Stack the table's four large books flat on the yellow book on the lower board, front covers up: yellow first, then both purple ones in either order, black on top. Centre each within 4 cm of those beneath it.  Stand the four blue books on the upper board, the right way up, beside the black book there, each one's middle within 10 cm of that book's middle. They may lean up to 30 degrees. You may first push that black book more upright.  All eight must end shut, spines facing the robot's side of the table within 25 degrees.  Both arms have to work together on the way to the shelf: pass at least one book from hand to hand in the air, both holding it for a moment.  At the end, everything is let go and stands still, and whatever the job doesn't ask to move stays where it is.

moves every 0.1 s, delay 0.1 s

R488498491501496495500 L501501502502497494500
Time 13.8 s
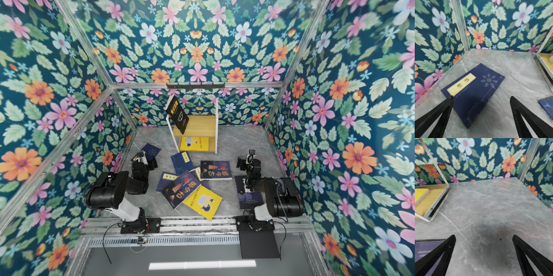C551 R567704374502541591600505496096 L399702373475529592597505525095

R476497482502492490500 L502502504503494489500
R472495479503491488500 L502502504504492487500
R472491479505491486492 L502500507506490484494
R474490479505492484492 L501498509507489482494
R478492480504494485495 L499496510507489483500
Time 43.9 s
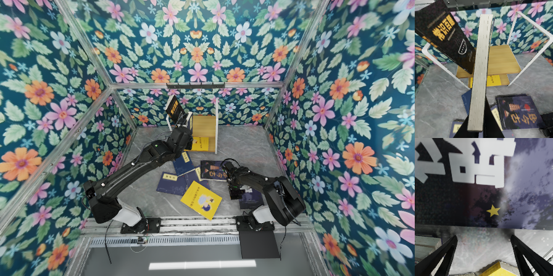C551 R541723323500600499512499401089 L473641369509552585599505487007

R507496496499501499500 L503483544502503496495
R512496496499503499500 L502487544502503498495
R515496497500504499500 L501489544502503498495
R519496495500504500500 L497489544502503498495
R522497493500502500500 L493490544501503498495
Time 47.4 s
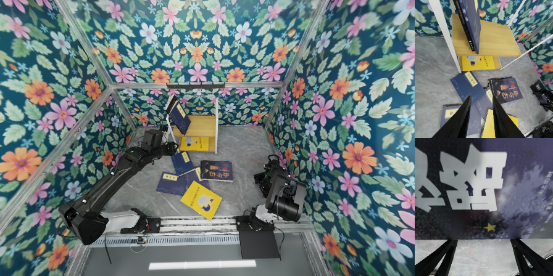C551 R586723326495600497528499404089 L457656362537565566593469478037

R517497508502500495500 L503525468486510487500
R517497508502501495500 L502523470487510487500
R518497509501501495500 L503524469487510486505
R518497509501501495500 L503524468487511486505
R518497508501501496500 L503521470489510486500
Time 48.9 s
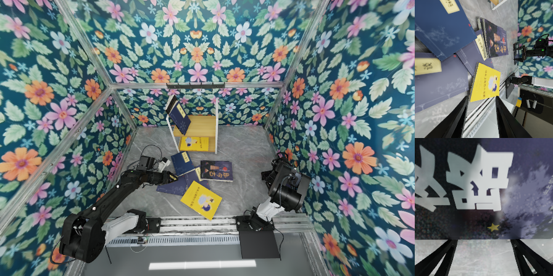C551 R596723331495600498517499402089 L456692330575565515566427485047

R520497507501505496500 L504520469489512484505
R519497507500505496500 L503519471490511485500
R518497506500505496500 L503516473491510485500
R516497505500504496500 L503510477494509486500
R516497504500504496500 L503507480495508487500
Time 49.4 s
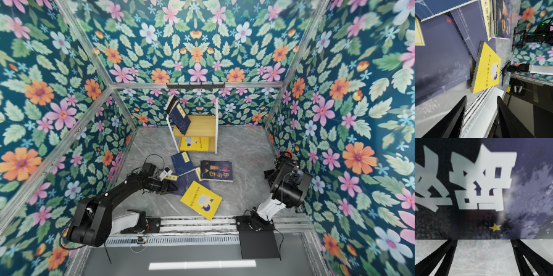C551 R601723334495600499511500401089 L456704318583555495555417492051

R515497504500504496500 L503505483496506488500
R513498503500503496500 L502503485496505489500
R512497503500502496500 L502501487496504490500
R511497502500502496500 L502498490497503491500
R513497502500502496500 L502495492498501492500
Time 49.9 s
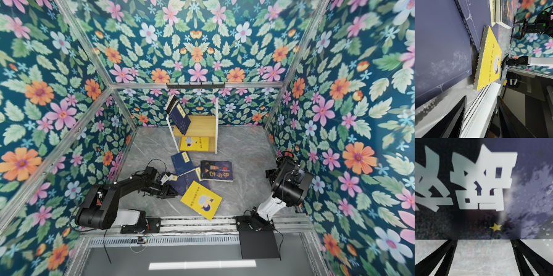C551 R603723335495600499508500400089 L456709314586548486548413493051

R515497502500502496500 L501492494498500493500
R517498502500502496500 L501492495498500494500
R518498502500502496500 L501492496498500494500
R514497502500501496500 L501492495497499495500
R512497502500500496500 L501493495497499496500
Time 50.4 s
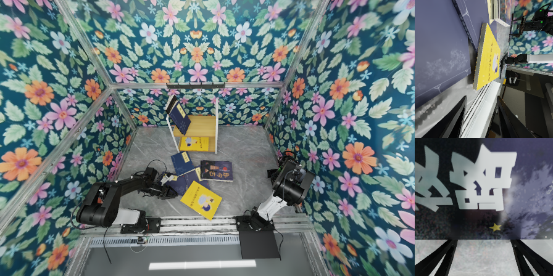C551 R606723335496600500505500400089 L456709313587546486546411491051

R509497501499500497500 L501495496497500497500
R509497501499500497500 L500497497
R509497501500500496500 L500498499
R508498501500499496500
R508498501500499496500
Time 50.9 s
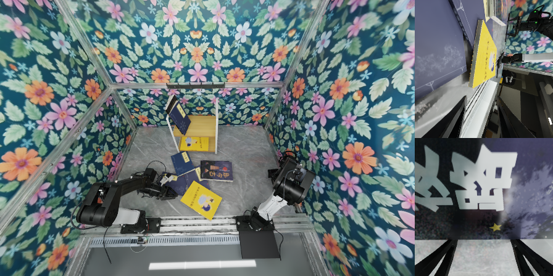C551 R607723335495600499504499400089 L457708312589542485542409494051

R508498500500500496500
R507498500500500497500
R507498500499499497500
R506498500499499497500
R506498500500499497500
R505500499
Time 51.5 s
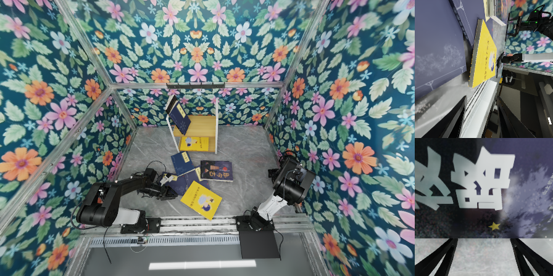C551 R607723335496600499504499400089 L457708312589542485542409494051

R504500499
R504500499
R504500499
R504500499
R504500500
R504500500
R504500500
R504500500
R504500499
R504500500
R504500500
R504500499
R504500499
R504500500
R496498499
R489497499
R490497499
R486484500
R482471501
R481474501500501503500
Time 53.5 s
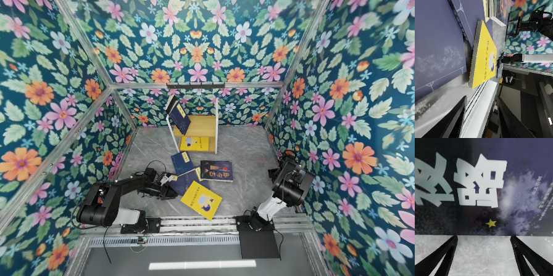C551 R609721335503600498506498400089 L457708312589542485542409494051

R477482502501502507500
R472495499499502511500
R470501497498502513500
R470501499499502513500
R471501500500502513500
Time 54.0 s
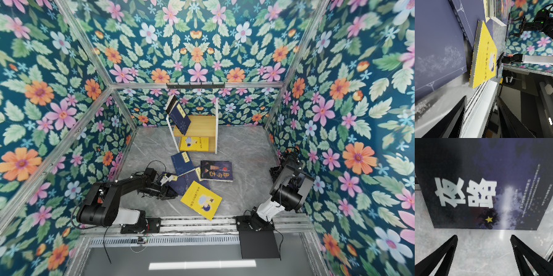C551 R611715335510600499506498400089 L457708312589542485542409494051

R474501501501501512500
R479501502502501511500
R485500503502501508500
R489500503502500506500
R494500503502500503500
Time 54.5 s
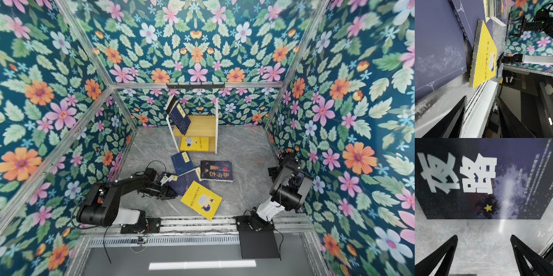C551 R605715334502600497504497400089 L457708312589542485542409494051

R498500502
hold
hold
hold
hold
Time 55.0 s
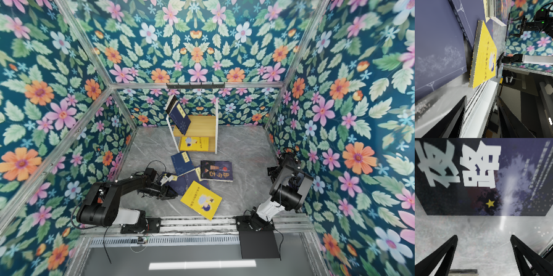C551 R603715335498600499504499400089 L457708312589542485542409494051

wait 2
R494496500504493501500 L502506500
R486492500508486502500 L505512501500500501500
R478489499511480504500 L506517501
R473490499512477505500 L507520499499500502500
R472491500512475506500 L506521499
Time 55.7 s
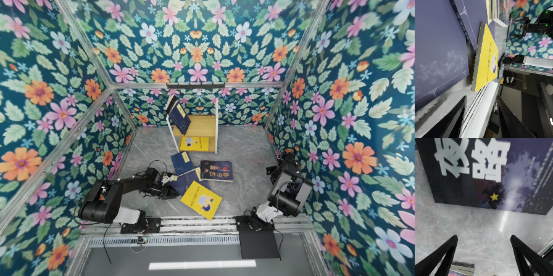C551 R600712335498600507514507401089 L458711313589543485543410494051

R471492500513474507500 L507520500500499502500
R470491500513473507500 L511514499
R469491499513473508500 L516508498
R469491499513473508500 L519503498
R468491498513473508500 L520500499
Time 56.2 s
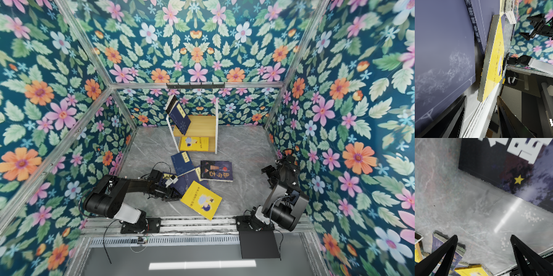C551 R592707335490597521539523411089 L461716312588545483544411495051

R468491498513473508500 L521499501502497500500
R468491497513473508500 L521499501502497500500
R468490498513473508500 L521499502502497500500
R467490497513474508500 L520499502502496500500
R467489497514474508500 L513492503500496493484
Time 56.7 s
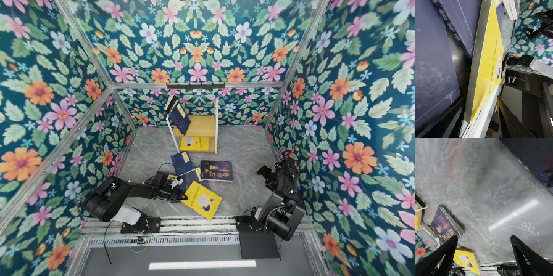C551 R582702335475591532563540434089 L470716310587545482545411494051

R466489497514473509500 L507485503498496485484
R465489497514473509500 L504481503498498479472
R465488498514473509500 L505476502498500473480
R465487497514473509496 L506474502501502477482
R465486497515473509500 L505473502505502483491
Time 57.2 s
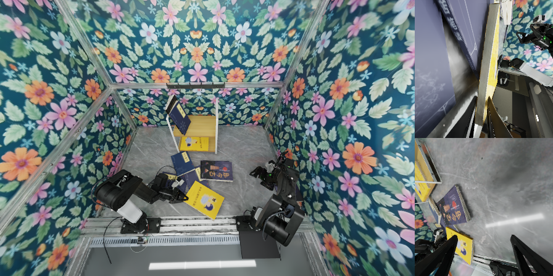C551 R574698334461585536575552459089 L472716310592535484536407503018

R466486497515473509500 L504477502506502490485
R466485498515474509500 L501486500503500495488
R466483498516474509500 L499483499501499498490
R467482498516474510500 L499475499501499499490
R469482498515476510500 L499463500504501499490
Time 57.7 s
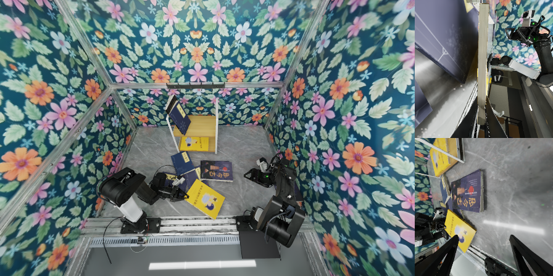C551 R562694333443576533579561496086 L474709311596522483522403500011

R471482499515477509500 L500457501505503499491
R477484501512482508500 L500464501505504499491
R476483501512481509500 L501474503509508501491
R475482501513480510500 L500484504513512502491
R471481500514477510500 L502484508519515501491
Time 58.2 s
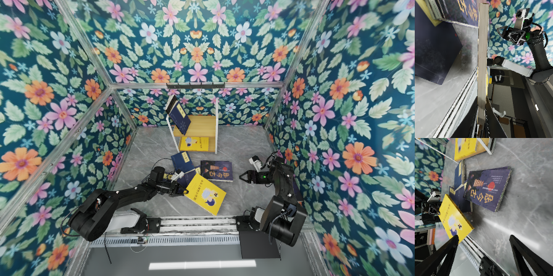C551 R554690332433569528574563523086 L475696313596523484523403493011

R471480499515477510500 L502482509524517499491
R470479499515476511500 L501484506525518499491
R471479499514477511500 L500483505525519499491
R471479498514477511500 L500482506526519499491
R471479498514477511500 L500482507526518498491
